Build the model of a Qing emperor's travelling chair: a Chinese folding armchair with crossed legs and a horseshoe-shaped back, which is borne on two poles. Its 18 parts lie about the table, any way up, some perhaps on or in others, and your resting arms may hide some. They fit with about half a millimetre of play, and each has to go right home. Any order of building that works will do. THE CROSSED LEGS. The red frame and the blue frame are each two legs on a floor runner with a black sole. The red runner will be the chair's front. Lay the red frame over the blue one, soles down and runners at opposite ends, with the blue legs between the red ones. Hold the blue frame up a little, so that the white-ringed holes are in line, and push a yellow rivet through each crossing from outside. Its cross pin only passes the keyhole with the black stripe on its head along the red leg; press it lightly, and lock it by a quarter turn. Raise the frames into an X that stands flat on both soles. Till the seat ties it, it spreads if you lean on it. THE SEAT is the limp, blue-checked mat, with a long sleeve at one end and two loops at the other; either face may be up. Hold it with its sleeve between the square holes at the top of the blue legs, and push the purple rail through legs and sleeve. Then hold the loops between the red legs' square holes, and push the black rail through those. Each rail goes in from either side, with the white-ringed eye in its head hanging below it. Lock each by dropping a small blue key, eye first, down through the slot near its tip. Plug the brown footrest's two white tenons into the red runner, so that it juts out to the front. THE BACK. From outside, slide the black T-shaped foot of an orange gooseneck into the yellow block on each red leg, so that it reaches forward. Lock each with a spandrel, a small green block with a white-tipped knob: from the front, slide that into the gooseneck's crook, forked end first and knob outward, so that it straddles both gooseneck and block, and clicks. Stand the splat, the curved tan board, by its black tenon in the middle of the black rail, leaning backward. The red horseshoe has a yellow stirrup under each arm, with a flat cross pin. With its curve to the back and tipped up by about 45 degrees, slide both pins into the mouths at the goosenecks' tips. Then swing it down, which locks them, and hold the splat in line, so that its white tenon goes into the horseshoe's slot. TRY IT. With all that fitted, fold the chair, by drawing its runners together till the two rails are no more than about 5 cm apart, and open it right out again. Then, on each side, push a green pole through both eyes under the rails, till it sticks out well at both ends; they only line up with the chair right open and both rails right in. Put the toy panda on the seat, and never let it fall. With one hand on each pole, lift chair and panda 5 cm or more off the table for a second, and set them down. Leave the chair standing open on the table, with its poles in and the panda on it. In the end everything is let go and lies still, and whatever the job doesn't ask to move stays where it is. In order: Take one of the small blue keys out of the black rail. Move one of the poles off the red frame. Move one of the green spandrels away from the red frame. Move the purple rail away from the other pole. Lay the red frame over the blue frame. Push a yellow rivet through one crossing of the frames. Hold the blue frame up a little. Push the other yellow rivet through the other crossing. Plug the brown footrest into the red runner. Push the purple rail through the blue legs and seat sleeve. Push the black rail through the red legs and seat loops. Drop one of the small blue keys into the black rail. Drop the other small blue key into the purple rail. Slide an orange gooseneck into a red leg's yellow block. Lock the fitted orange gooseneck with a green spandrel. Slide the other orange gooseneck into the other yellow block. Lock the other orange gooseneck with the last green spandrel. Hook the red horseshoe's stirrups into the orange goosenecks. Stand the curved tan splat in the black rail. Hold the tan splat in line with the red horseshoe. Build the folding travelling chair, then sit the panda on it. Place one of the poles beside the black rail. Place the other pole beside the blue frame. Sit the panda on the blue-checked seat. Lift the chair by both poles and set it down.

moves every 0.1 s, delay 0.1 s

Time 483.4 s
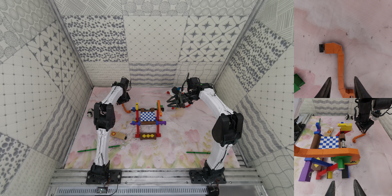C551 R534660370412548498498500600030 L451704407489597522590500544038

hold
hold
hold
hold
